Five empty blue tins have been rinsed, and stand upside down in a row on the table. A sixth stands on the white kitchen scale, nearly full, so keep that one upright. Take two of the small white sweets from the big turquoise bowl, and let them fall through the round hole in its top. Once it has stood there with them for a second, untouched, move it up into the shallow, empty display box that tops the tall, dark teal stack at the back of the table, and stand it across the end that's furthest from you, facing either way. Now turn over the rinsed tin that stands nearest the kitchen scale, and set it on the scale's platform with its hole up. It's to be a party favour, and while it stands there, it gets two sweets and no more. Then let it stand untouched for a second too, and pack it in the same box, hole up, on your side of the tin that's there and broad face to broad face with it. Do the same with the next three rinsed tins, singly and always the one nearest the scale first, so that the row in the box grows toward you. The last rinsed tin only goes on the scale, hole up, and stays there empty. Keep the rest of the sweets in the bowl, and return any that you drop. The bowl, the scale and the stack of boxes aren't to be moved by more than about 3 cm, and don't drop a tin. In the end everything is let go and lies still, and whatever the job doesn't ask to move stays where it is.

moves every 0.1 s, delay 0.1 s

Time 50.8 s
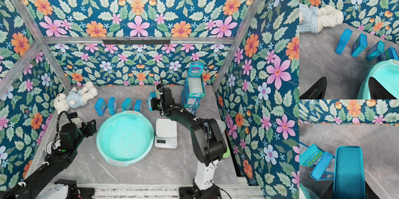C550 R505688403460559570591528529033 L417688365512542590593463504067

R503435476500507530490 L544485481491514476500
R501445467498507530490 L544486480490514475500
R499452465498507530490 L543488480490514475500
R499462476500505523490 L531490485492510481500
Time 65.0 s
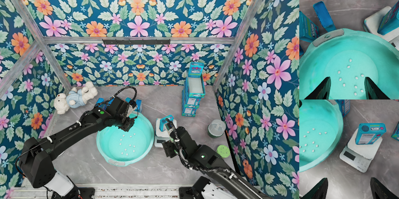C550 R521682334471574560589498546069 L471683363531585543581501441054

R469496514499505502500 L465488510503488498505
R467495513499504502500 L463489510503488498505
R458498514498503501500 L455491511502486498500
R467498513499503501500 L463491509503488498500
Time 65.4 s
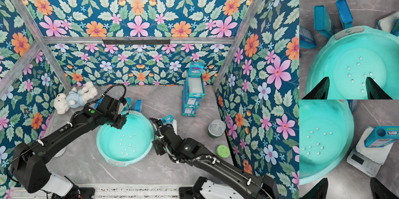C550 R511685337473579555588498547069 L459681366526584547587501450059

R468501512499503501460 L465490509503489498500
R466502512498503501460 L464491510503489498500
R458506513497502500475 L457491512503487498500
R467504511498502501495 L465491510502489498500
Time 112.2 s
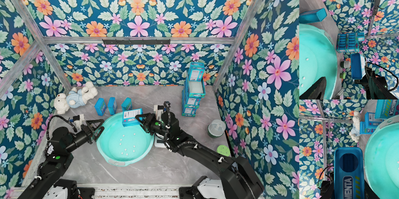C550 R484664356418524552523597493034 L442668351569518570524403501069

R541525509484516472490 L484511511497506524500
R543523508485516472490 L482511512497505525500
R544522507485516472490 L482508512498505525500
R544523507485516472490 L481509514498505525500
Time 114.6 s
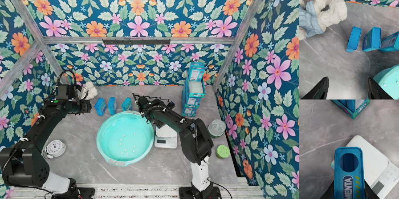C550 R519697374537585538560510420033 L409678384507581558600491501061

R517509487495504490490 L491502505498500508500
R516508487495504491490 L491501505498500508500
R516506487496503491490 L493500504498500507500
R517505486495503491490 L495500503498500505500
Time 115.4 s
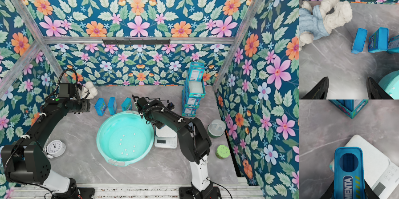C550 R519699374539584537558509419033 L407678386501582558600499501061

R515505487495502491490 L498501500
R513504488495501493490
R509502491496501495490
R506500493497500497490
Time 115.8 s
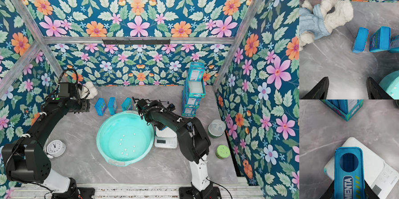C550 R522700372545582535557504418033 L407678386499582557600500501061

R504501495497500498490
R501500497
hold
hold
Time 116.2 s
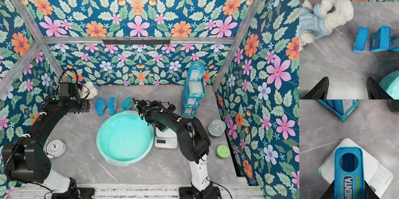C550 R523700370547582533557500418033 L407678385499583556600500501061

R498500502
R498500502
R498500502
R498500502
R498500502
R498500502
R498500502
R498500501501500501522
R498500501501500501522
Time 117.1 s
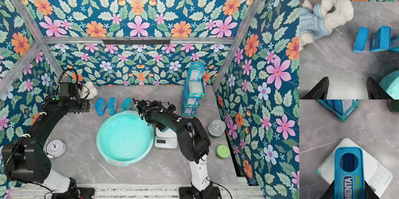C550 R523700370547582533557500418036 L407678385499583556600500501061

R498500501501500501516
hold
R498494498
R498488497
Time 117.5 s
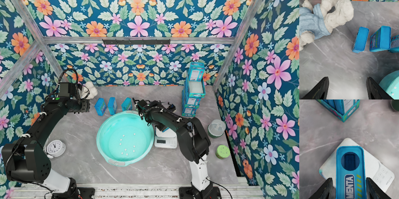C550 R523700371547582533557501418054 L407678385499583556600500501061

R493471494499498501500
R489456491498497501500
R479447484497492502500
R472446475494488502500
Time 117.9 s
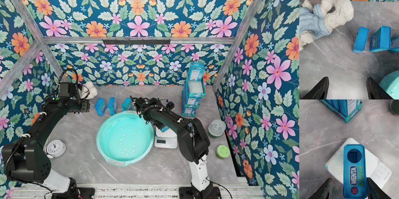C550 R518691371544582536560503420054 L407678385499583556600500501061

R469460469492485501500
R469471467491484501500
R471483468490485500500
R470492470490485501500
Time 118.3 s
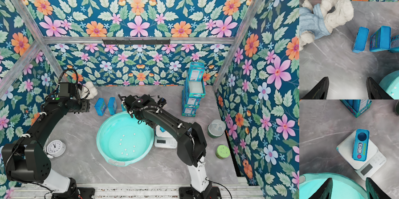C550 R507681364537585539570502429054 L407678385499583556600500501061

R467499473491486501500
R465508474491486501500
R474509481493489500500
R475511482493489501477
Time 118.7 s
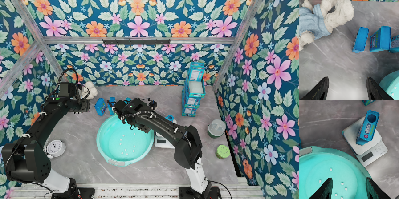C550 R495681356529588538580499440054 L407678385499583556600500501061

R472512483494489502477
R465516481494487503488
R470514485495489503500
R470517486495488503500
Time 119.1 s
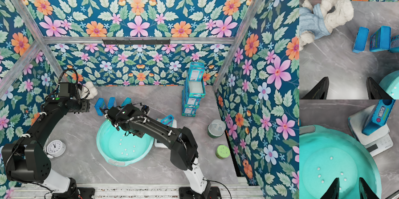C550 R487685351525590537587496450032 L407678385499583556600500501061

R470520487495488504500
R467526485494486504500
R473524486495489502500
R475528487495488502500
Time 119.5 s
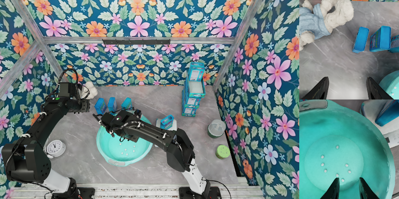C550 R478690346518592536592497460032 L407678385499583556600500501061

R475531488495488503500
R474536487494486503500
R477529490495488503500
R479532491495488503500
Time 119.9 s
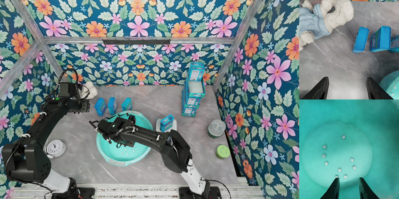C550 R472699343513593533596497471032 L407678386499583556600500501061

R481535492495487504500
R482539492495487504500
R483533493496489503500
R484528496497491504500
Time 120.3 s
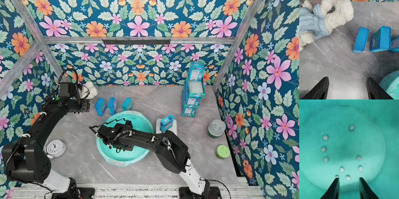C550 R468710340509595530598497481032 L407678386499583556600500501061

R487523497497493504500
R491521498498494503500
R493520498498495502500
R494518498498495502500
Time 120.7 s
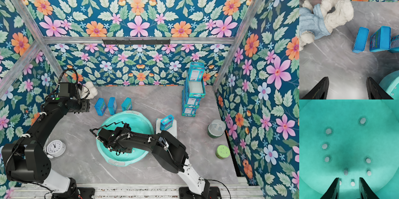C550 R466716340505595529599499487032 L407678386499583556600500501061

R495516498498496502500
R495512498498497501500
R496512498498498501500
R497512498
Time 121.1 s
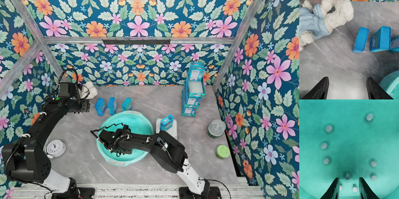C550 R465720339503596529599500490032 L407678386499583556600500501061

R498512498
R499511498
R499510498
R499508498
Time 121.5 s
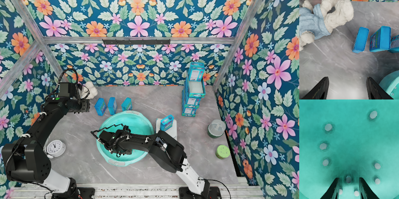C550 R464722340503596529599500490032 L407678386499583556600500501061

R499506498
R500505498
R500505498
R501504498
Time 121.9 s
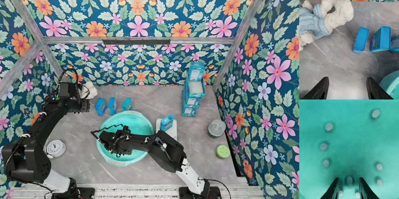C550 R464723339502596528600500490032 L407678386499583557600500501061

R501503499
hold
hold
hold
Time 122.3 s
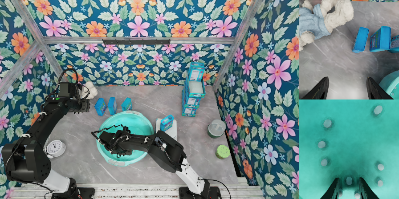C550 R464724339502596527600500491032 L407678386499583557600500501061

R500500500500500500473
R500500500500500500473
R500500500500500500488
hold
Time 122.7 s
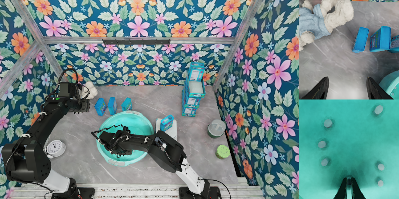C550 R464724339502596527600500491008 L407678386499583557600500501061

R501496501501499500500
R502491501
R508477505504497500500
R515464509506496501500
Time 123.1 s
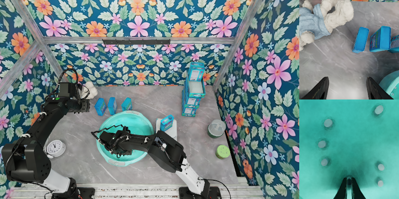C550 R464724339502596527600500492008 L407678386499583557600500501061

R526446515508493501500
R532430523511492503500
R539423531513492504500
R544426532514491502500
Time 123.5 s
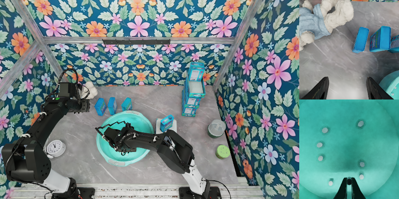C550 R471713341499595531600501499008 L407678386499583557600500501061

R549435531513490500500
R552442530513489499500
R555447530512489499500
R555448531513488500500
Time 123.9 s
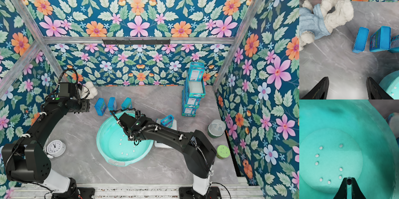C550 R486695351495592540600503507008 L407678386499583557600500501061

R547454529512488501500
R539462525511488502500
R532468522510488502500
R519475515508490502500
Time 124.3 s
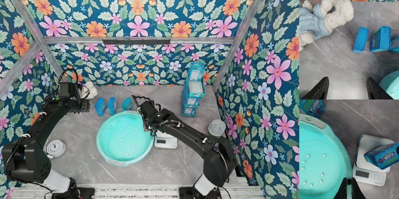C550 R504685360493588547599500514008 L407678386499583557600500501061

R520477517509491503500
R523477519509491504500
R532477523510491505500
R522476519510493505500
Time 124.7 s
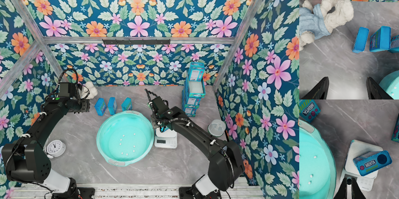C550 R514683365491587549598499520008 L407678386499583557600500501061

R518480518511491505500
R516485517511491505500
R519488518510492505500
R515485517510494504500
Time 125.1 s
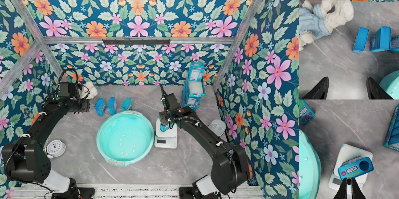C550 R523684369488585551597499525008 L407678386499583557600500501061

R506485515511493505500
R502488512511493505500
R504491511510495504500
R503488511509496504500
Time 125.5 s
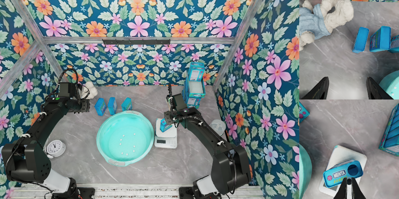C550 R528687372486584552596499529008 L407678386499583557600500501061

R501485512510497504500
R499483511509498504500
R498487508508498504500
R498488507508499504500
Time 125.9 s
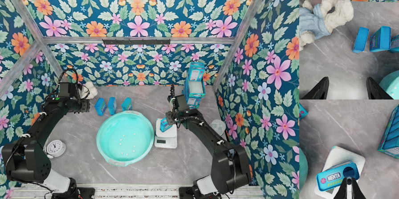C550 R530688373484583554595498531008 L407678386499583557600500501061

R498491507507499504500
R498490507507499504500
R498486508507499504500
R498485507507500504500
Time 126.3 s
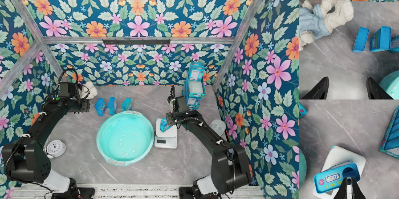C550 R530690373483583554595499531008 L407678386499583557600500501061

R498484507507500503500
R498485506506500503500
R498485506506500503500
R498485506506500503500
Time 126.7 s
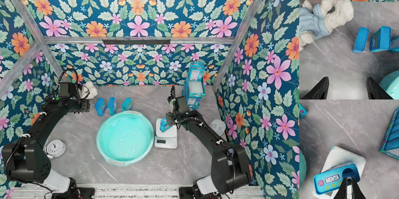C550 R530690374483582554595499531008 L407678386499582557600500501061

R498485505506500503500
R498487504505500503500
R499491502503500502500
R499497501
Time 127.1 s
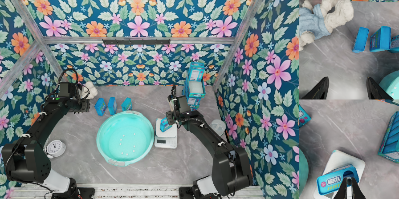C550 R529687375481579558595499532008 L407678386499582557600500501060

hold
hold
hold
R500501500500500500518
R500501500500500500518
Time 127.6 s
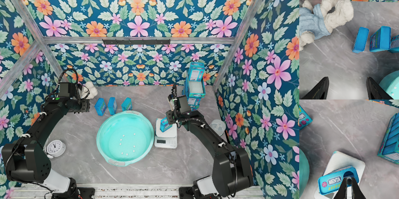C550 R529686375481579559595500532011 L407678386499582557600500501060

R500501500500500500512
hold
R497497498498499499500
R493492496497498499500
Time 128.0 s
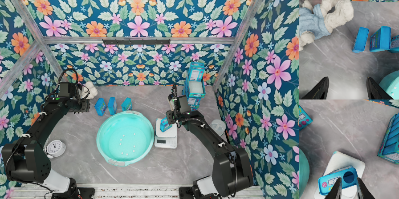C550 R529686375481578559595500532025 L407678386499582557600500501060

R482486490495497498500
R473481485493495496500
R463487478491494495500
R464499474489495494500
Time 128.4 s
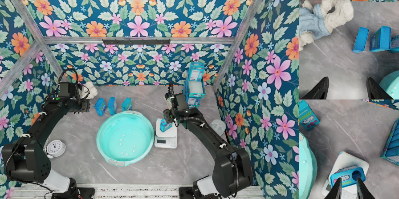C550 R523680373477579557593500537025 L407678386499582557600500501060

R469509472487497492500
R471516473487498492500
R471516475489499492500
R470517475490499492500
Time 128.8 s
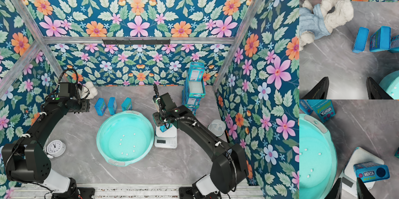C550 R510681366476585547590501544025 L407678386499582557600500501060

R481513483493500493500
R481514484493500493500
R479516484493500493500
R473520481492499493500
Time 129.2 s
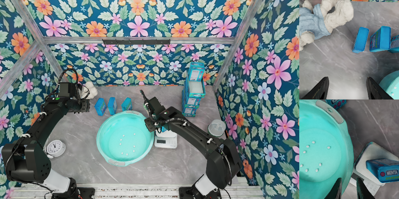C550 R501685359478589540588500547025 L407678386499582557600500501060

R479517484494499494500
R482519484494499494500
R480521485494498493500
R475526483493497493500
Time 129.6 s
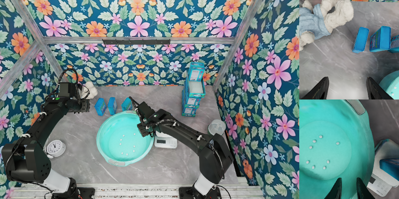C550 R493691354480592533586501551025 L407678386499582557600500501060

R480521485494498493500
R483524486494498493500
R483526487494498494500
R478532485493496494500
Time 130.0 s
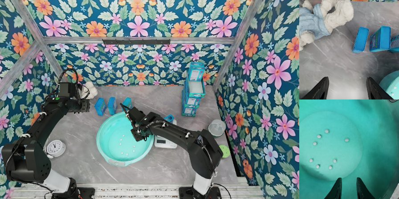C550 R485698350482595527584500554025 L407678386499582557600500501060

R483526487494497494500
R484528490495497496500
R486528493496497497500
R485531493495497497500
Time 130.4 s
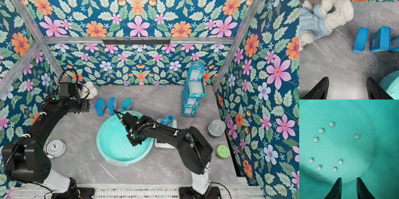C550 R481707346486597521582500557025 L407678386499582557600500501060

R488529492495497496500
R491526492496497497500
R493520494498498498500
R494519495498498498500
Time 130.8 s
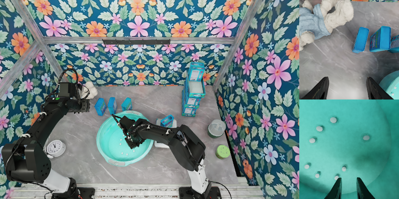C550 R478715345487598517581500559025 L407678386499582557600500501060

R497521494497498497500
R500522492497498495500
R501521491497498495500
R502517491497498495500
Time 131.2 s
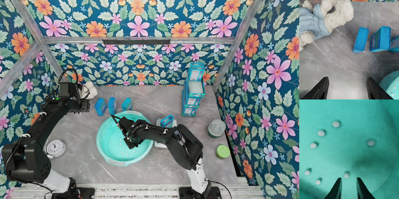C550 R476718346486598517581501559025 L407678386499582557600500501060

R503518492497498496500
R504519492497498496500
R504520492497499495500
R504518492497499495500
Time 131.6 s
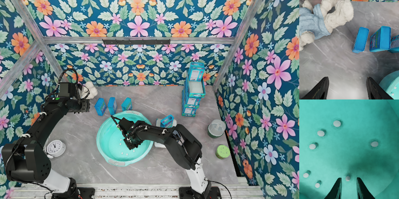C550 R476720346486598517580502559025 L407678386499582557600500501060

R504515493498499495500
R504512493498499496500
R504511492498498496500
R505511492497498495500
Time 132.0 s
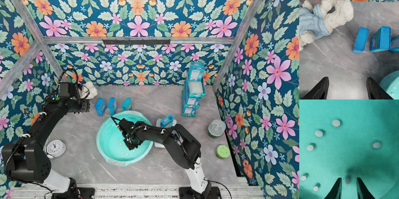C550 R475721346486598517580502559025 L407678386499582557600500501060

R505511492497499495500
R505510493498499495500
R504507494498499496500
R503502496
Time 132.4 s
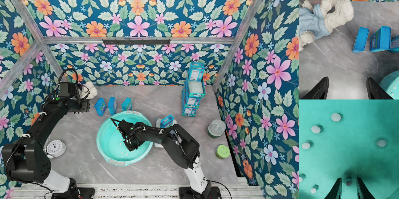C550 R476724344488598515580501560025 L407678386499582557600500501060

R503500499
hold
hold
R501500500500500500480
